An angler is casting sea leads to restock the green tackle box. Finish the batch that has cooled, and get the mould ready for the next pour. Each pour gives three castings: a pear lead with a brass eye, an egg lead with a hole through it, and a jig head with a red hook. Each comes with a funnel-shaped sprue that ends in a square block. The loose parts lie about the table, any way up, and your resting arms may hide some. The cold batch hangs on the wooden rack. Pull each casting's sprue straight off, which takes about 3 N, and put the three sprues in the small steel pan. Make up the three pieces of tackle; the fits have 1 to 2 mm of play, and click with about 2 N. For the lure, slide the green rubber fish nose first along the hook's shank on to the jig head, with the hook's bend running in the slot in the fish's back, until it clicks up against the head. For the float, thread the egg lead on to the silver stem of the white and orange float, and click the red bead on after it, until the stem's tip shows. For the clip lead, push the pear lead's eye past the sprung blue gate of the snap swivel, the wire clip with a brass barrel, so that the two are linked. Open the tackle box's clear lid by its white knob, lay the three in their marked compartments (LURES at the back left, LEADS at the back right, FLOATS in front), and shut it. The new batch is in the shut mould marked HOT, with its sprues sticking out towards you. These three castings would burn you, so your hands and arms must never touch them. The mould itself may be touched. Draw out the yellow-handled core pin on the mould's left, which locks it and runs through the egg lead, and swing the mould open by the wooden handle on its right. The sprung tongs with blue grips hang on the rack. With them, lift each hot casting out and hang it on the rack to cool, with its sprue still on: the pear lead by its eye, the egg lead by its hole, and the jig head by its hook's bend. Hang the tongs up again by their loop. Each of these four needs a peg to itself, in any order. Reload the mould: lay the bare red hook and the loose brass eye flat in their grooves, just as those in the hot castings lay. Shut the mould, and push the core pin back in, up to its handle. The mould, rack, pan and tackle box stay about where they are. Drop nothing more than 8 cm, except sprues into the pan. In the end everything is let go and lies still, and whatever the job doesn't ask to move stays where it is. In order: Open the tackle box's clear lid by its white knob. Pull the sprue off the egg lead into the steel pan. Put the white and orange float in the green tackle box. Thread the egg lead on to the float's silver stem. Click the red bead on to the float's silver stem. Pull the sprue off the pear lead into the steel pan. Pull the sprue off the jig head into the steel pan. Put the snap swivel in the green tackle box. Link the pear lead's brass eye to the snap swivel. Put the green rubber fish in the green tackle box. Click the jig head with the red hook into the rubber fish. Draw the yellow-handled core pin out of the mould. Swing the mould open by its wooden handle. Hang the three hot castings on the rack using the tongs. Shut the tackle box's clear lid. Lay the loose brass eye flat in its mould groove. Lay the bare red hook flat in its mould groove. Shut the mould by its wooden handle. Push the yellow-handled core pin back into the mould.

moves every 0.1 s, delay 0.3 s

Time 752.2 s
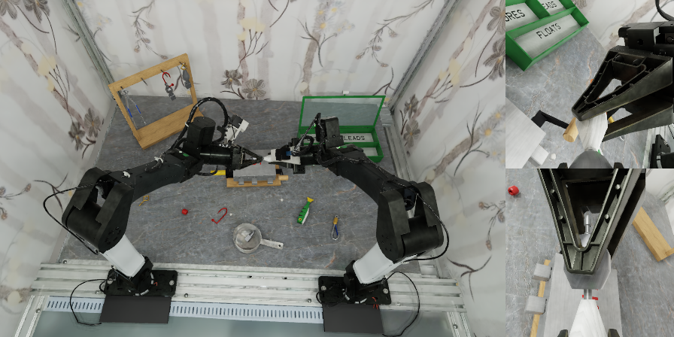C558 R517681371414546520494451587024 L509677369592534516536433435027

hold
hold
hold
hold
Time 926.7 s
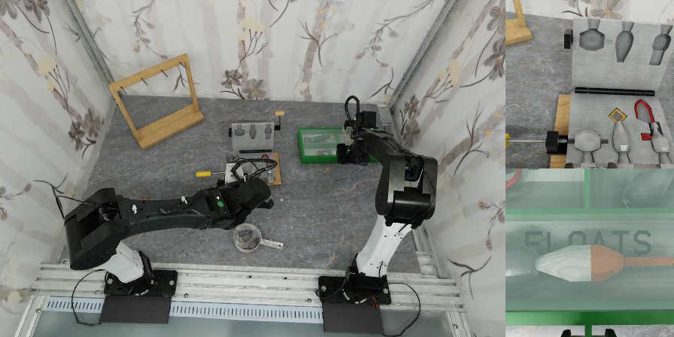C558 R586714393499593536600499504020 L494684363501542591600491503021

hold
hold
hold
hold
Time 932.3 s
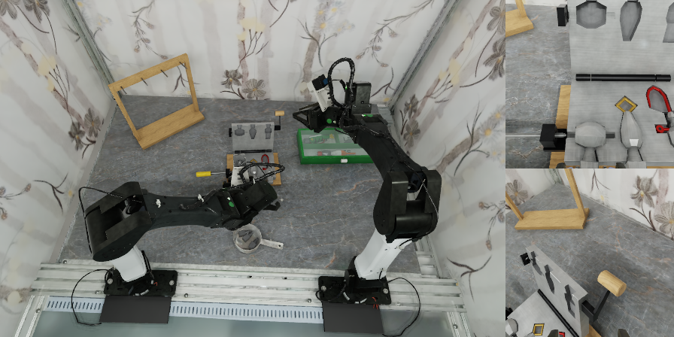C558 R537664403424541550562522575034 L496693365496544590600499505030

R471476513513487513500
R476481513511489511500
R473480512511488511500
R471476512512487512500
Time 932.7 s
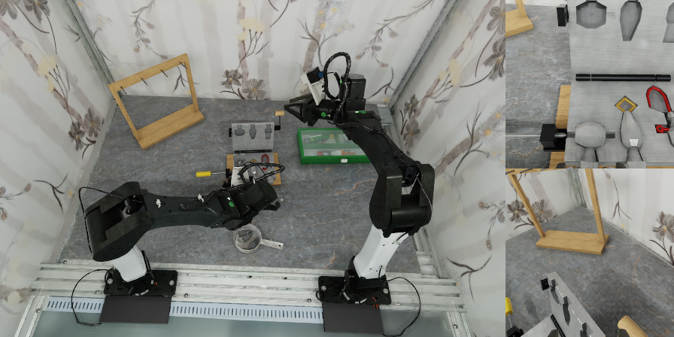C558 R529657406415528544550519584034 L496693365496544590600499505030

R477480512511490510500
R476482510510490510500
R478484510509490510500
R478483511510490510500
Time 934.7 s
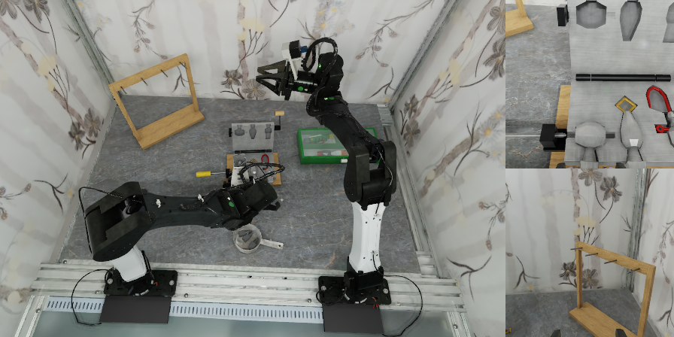C558 R506635412401492514514498599032 L496693365496544590600499505030

R500506506
R500500503
R501496502
R501496501
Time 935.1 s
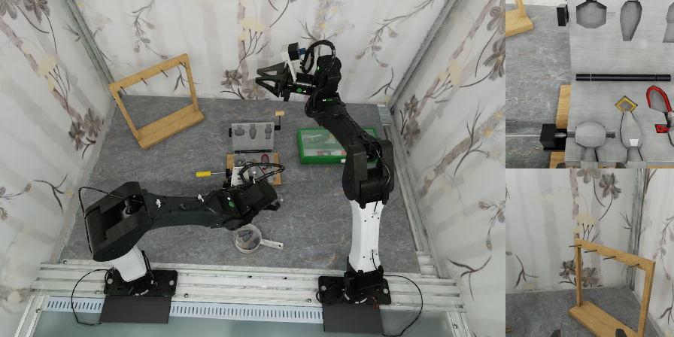C558 R506639413401492514514500599032 L496693365496544590600499505030

R501497501
hold
hold
hold
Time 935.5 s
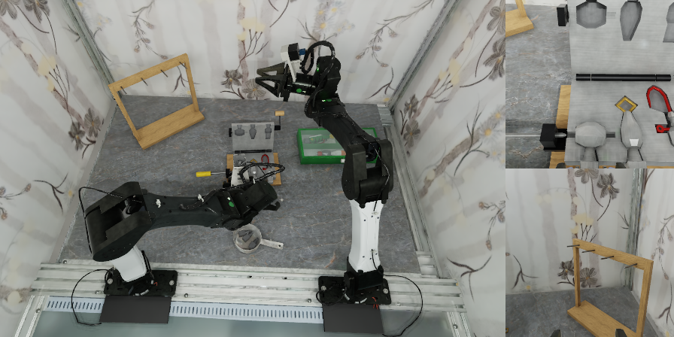C558 R506639414401492515515499599032 L496693365496544590600499505030

hold
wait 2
L500500500499500501471
L500500500499500501471
L500500500500500501474
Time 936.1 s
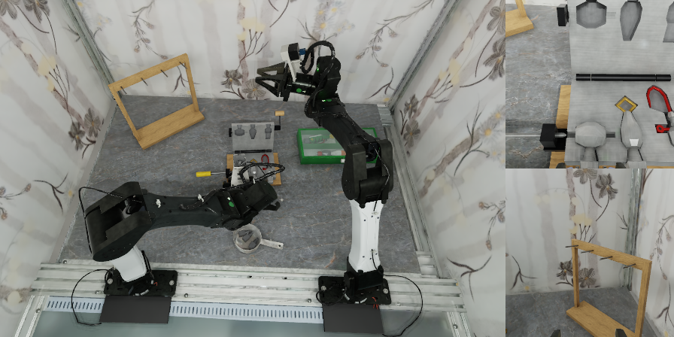C558 R506639414402492515515499599031 L496693365496544590600499505030

L499500501500500500474
L499500501500500500474
hold
hold
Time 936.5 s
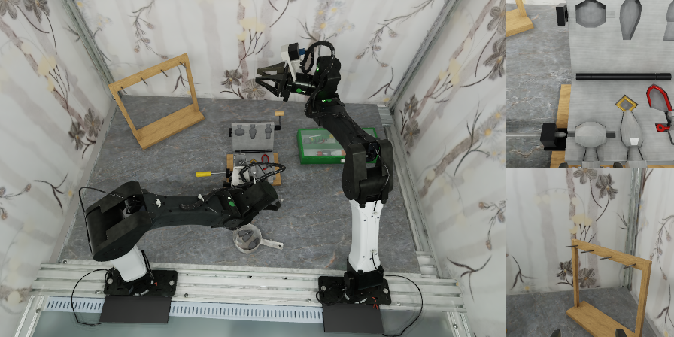C558 R506639414402492515515500599031 L496693365496545589600500505027

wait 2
L499497500
L499494500
L499487500
L499480500
L499468500
L498458500
L490449507502503496490
L481446515503507494490
L469446527503512493490
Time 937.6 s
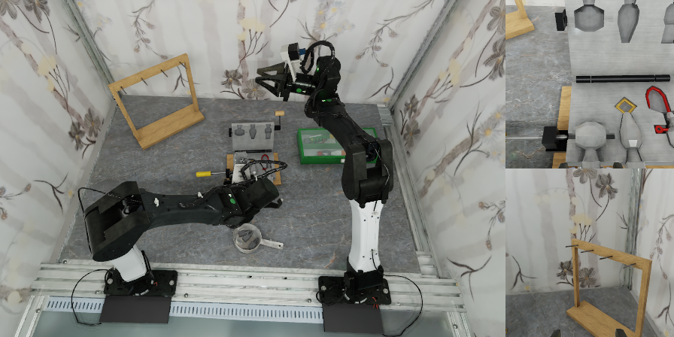C558 R506639414402492515515500599031 L496689365496546589600501504027

L465448534504517491490
L467452537504523491490
L473454538505527490490
L484459532506528490490
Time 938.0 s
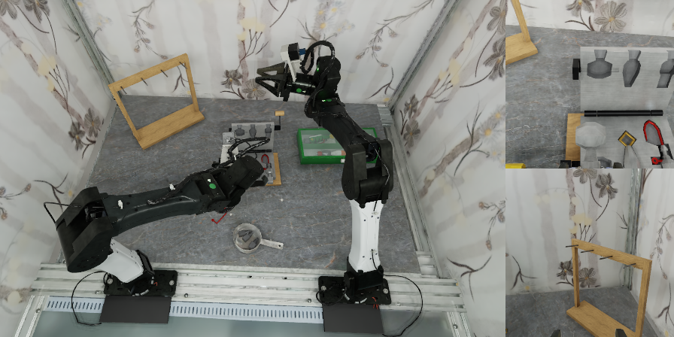C558 R506639414402492515515500599031 L488674372502545589600494501027

L492463526506528490490
L499461522507528490490
L506461514508523490490
L503458517509521490490
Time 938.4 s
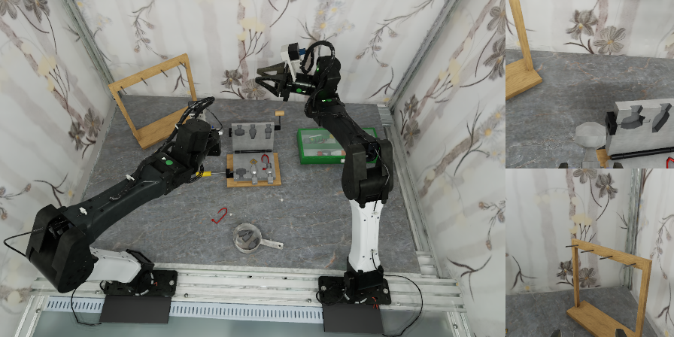C558 R506639414402492515515500599031 L472665386518545588598486487027

L499462520508521490490
L491462526508521490490
L494467519508517492490
L498467516508519492490
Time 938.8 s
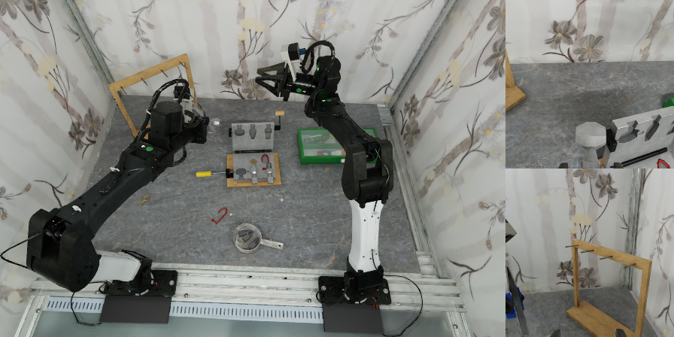C558 R506638414402492515515500599031 L468659392536542583593478471027

L497466517509521491490
L490463524509522490490
L491469517508517492490
L494471515508518492490
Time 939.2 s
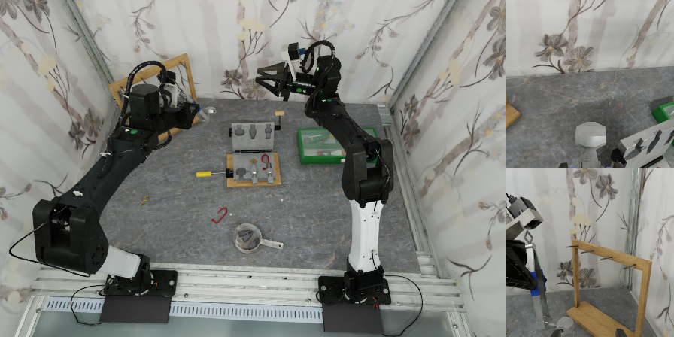C558 R506638414402492515515500599031 L462654401548539579587471461027

L494471515508521492490
L489469521509522491490
L481474522507520491490
L486480516506519492490
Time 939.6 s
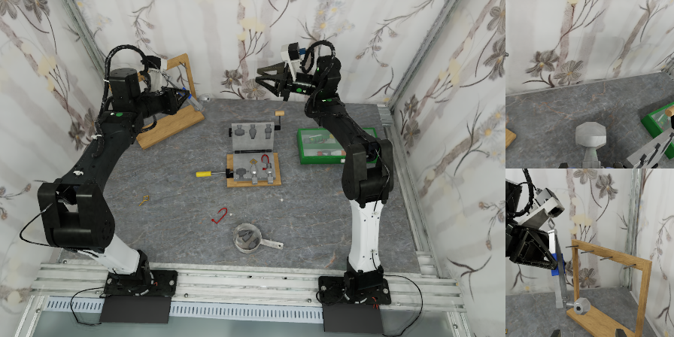C558 R506638414402492515515500599031 L455649409560532573579465450027

L494481511505519494490
L498483506505517495490
L502485500505513496490
L501489499504511497490
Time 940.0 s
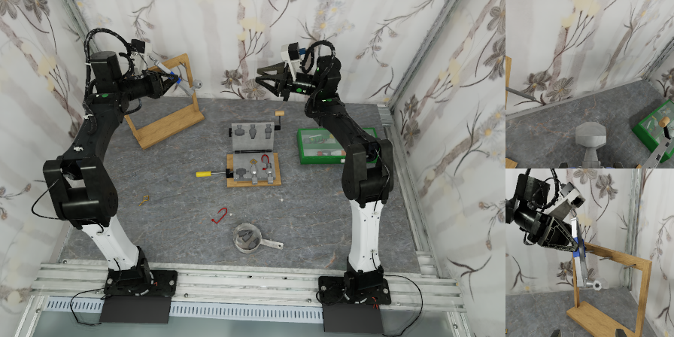C558 R506638414402492515515500599031 L446645420571524566569461440027

L500491500503509498490
L498491504503508499490
L497494503503507499490
L498495502502506499490
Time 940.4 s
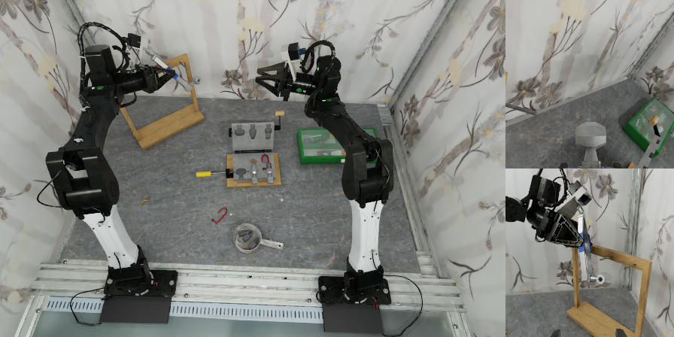C558 R506638414402492515515500599031 L445643423578521559562459433027

L498495502502506499490
L498494502503506499490
L499494501503506499490
L500494498503505499490
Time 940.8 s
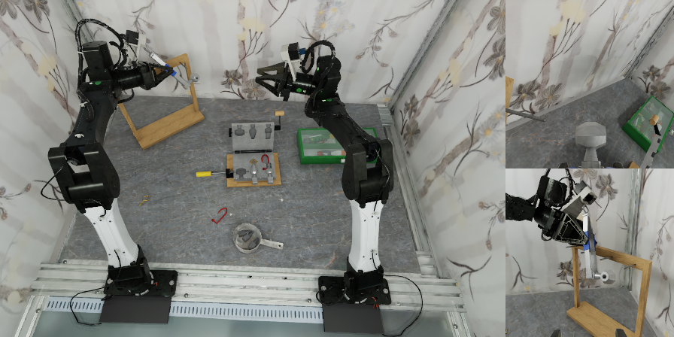C558 R506638414402492515515500599031 L443644425580520557560459431027

L502493497502504500490
L503492496503504500490
L503492497503504500490
L503493497503504499490
